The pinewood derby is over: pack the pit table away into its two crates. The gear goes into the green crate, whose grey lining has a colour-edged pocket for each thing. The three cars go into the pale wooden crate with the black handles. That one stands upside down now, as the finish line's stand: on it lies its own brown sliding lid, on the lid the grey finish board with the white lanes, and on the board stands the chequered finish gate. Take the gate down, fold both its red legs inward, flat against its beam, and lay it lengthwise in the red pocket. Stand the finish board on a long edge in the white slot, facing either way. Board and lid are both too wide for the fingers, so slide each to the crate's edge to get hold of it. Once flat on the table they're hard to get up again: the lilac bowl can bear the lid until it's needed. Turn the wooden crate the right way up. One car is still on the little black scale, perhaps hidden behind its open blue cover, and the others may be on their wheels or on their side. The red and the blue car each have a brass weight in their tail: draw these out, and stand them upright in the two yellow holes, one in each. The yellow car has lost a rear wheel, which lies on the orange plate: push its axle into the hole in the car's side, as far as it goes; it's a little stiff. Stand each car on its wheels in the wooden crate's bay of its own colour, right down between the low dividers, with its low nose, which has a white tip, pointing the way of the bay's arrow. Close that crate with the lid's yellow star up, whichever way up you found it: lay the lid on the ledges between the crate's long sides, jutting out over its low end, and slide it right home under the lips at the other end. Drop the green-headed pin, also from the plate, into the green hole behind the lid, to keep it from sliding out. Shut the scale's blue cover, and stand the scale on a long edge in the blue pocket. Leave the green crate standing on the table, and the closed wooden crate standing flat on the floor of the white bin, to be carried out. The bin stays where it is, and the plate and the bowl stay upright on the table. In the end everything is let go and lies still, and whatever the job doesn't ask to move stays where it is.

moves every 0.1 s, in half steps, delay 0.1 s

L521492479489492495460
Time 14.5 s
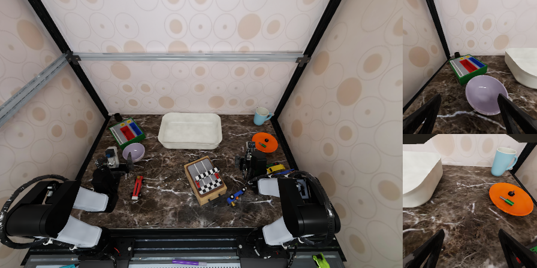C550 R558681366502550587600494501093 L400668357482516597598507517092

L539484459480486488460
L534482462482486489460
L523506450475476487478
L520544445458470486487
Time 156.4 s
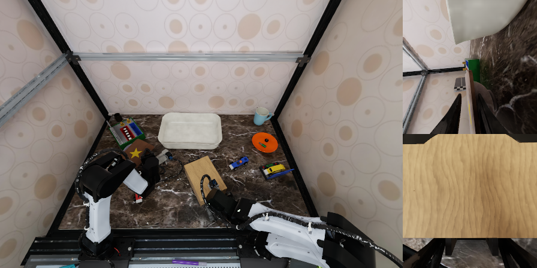C550 R516691308478587544589500545083 L427683370460517590506599484027

L510496474
L507492477504498495500
L507490477504498495500
L508488479504498495500
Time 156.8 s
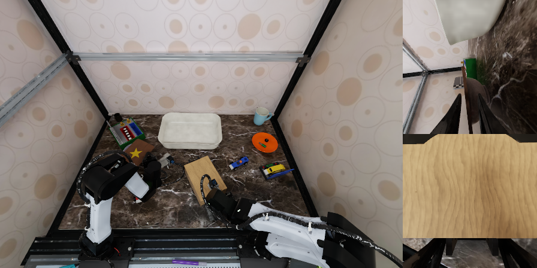C550 R516691308478587544589500545083 L429684366460518590504598482027

L508484479505498495500
L508484479505498495500
L505486481504498495500
L504484487504498493500
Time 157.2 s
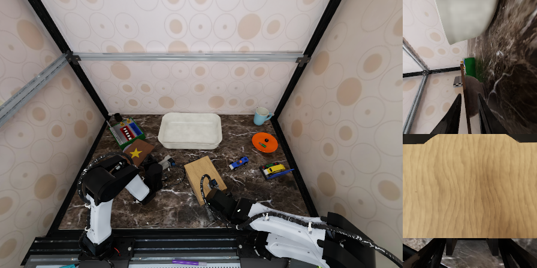C550 R516691308478587544589500545083 L431685363460518590504598482027

L500484492506498493500
L500488494
L500492494
L500492494
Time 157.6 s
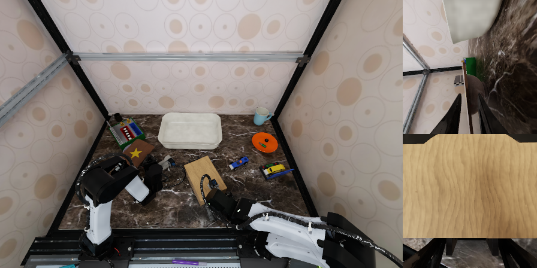C550 R516691308478587544589500545083 L431684362460517590505598483027

L502492494
L501492496
L502490499
L500494500
hold
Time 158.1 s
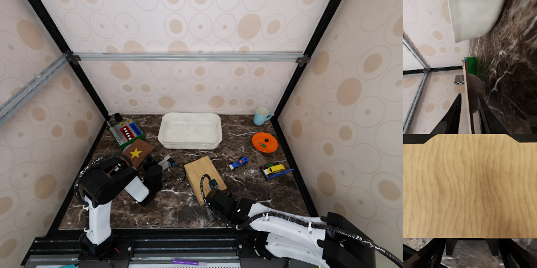C550 R516691308478587544589500545083 L431682362460517590507599485027

hold
hold
R500500500500500500495
R500500500500500500495
R502500501500500500495
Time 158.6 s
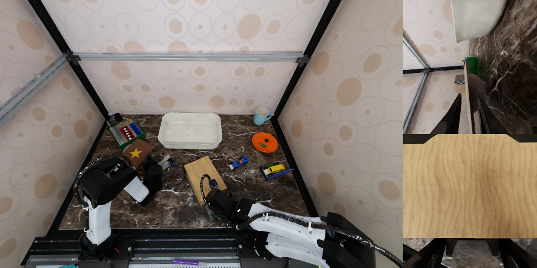C550 R516691308478587544589500545080 L431682362460517590507599485027

R500498500500500500495
R500500500500498500495
R500500500500498500495
R500500500500500500495
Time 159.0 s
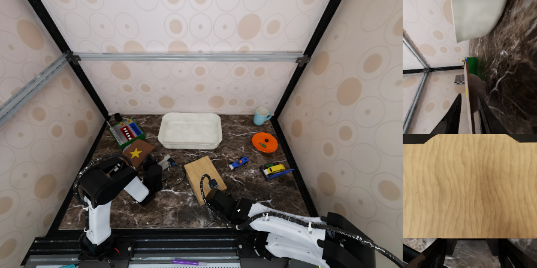C550 R516691308478587544589500545073 L431682362460517590507599485027

R500500500500500500495
R500500500500500500495
R500500500500500500495
R500500500500500500495
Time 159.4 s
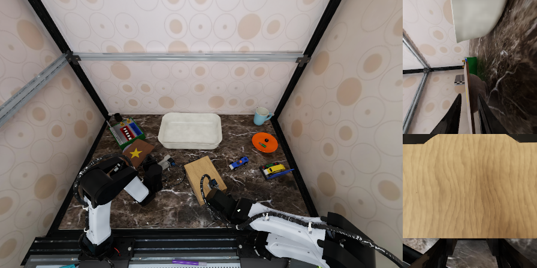C550 R516691308478587544589500545066 L431682362460517590507599485027

R500500500500500500495
R500500500500500500495
R500500500500500500495
R500500500500500500495
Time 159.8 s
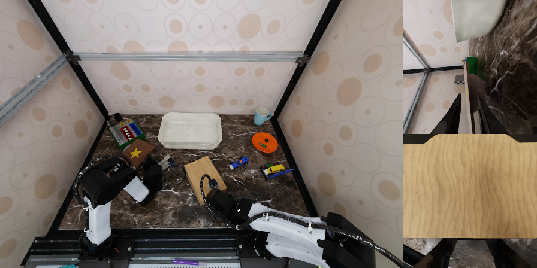C550 R516691308478587544589500545060 L431682362460517590507599485027

R500500500500500500495
R500500500500500500495
R496464507500500500508
R494428515
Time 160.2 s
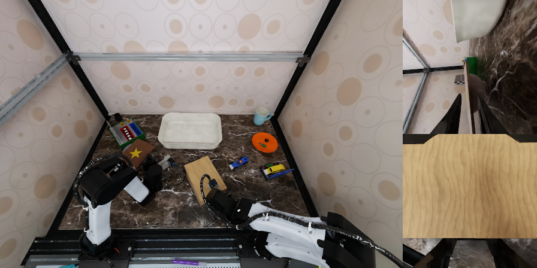C550 R516691308478587544589500545060 L431682362460517590507599485027

R486396527
R483382537
R480386542
R479396544
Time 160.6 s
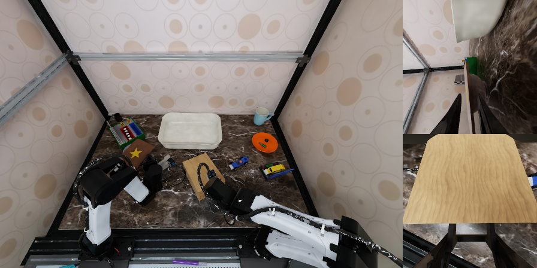C550 R513676313478587545590501543060 L431682362460517590507599485027

R478406548
R477410550497496497500
R474414553
R471416556
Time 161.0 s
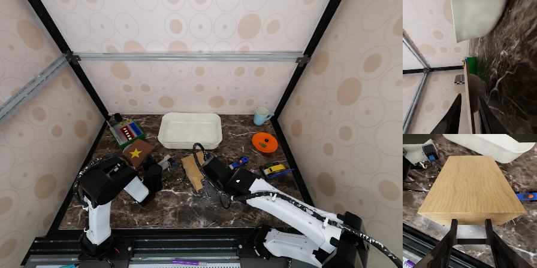C550 R509661322479587544590500543060 L431682362460517590507599485027

R473430551
R475442545
R484460527503496503500
R490472514503496503500
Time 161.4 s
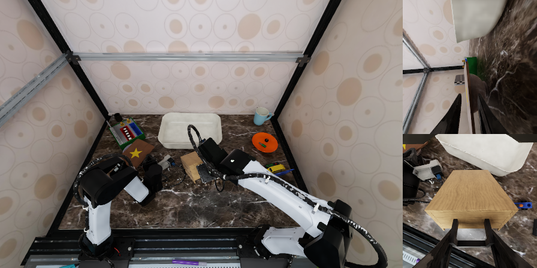C550 R505651330480588542590499544060 L431682362460517590507599485027

R492478506505496504500
R492478506505496505500
R492480506507498506500
R491480508507498506500
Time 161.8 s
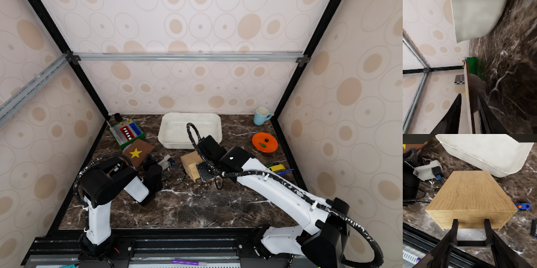C550 R505651330480589542590499544060 L431682362460517590507599485027

R491480508507498506500
R492482506505498505500
R492484506505500505500
R495488505
